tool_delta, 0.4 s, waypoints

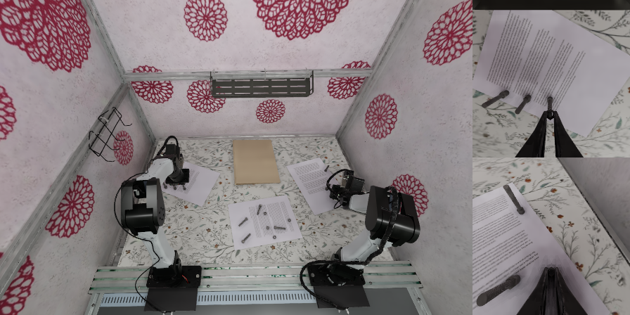R 494 863 493, 22 71 67, 95 1 -33, 12. L -275 812 515, -2 97 26, 100 0 7, 12. Camera 880, -1 77 63, 100 1 0

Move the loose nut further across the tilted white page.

R520500480500500500488 L496500499500499500488
